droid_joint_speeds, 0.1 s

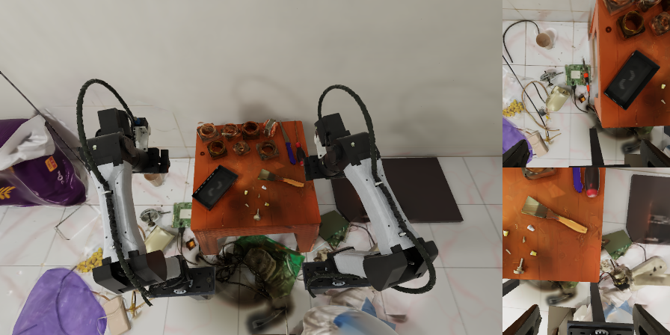R joints 14 74 83 -81 3 11, 250 -197 242, 31 3 -95, 5 -100 -1, 78. L joints 13 78 97 -85 6 12, 274 293 292, 42 -2 -91, -2 -100 1, 93. Camera -145 10 949, 51 0 -86, -4 -100 -2

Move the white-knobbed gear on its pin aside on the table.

[0.49, 0.11, -0.20, 0.08, 0.08, 0.56, 0.21, 0.00, 0.00, 0.00, 0.00, 0.00, 0.00, 0.00]
